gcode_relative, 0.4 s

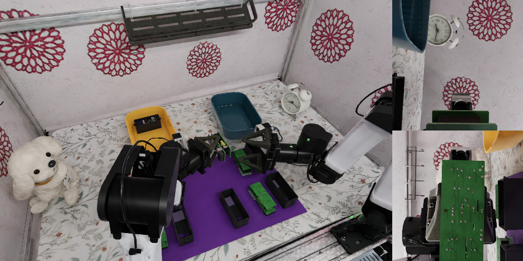R 286 -52 140, 45 89 -1, -2 -1 -100, 84. L 346 13 136, 39 -92 -3, 4 -1 100, 35. Camera -80 239 651, 67 -25 -69, -36 -93 0

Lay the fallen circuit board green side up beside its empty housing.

T1 G91 G1 X-0.2 Y0.5 Z0.3 A0.0 B0.0 C0.0 S84.4
T2 G91 G1 X-0.3 Y0.0 Z-0.4 A0.0 B0.0 C0.0 S0.0
